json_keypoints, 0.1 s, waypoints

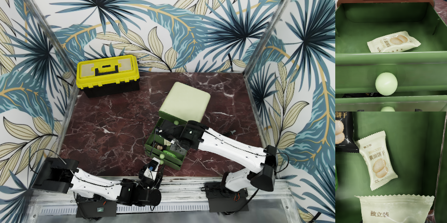R 186 -80 201, 37 2 -93, 85 -40 34, 36. L 102 18 113, 82 -45 -35, -48 -88 0, 43. Camera -111 -10 962, 50 -2 -86, -3 -100 1
{"right": {"points": [140.8, -81.9, 312.7, 161.7, -68.7, 192.0, 209.8, -91.5, 211.0]}, "left": {"points": [4.0, 71.9, 155.5, 87.1, -9.9, 113.1, 117.6, 45.7, 113.0]}}

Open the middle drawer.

{"right": {"points": [160.8, -82.7, 276.0, 189.3, -72.7, 156.9, 232.8, -95.1, 177.2]}, "left": {"points": [4.2, 73.3, 155.2, 90.1, -5.3, 112.1, 118.6, 51.2, 112.4]}}
